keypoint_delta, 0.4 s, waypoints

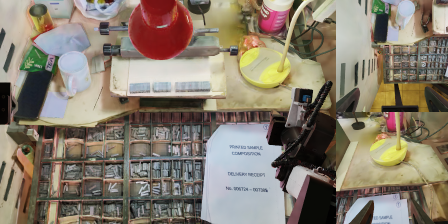R 290 732 408, 5 47 88, 100 3 -7, 51. L -324 514 304, -1 89 45, 100 0 1, 94. Camera 824, 0 87 49, 100 0 0

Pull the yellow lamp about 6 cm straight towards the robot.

R526531594509443523500439523
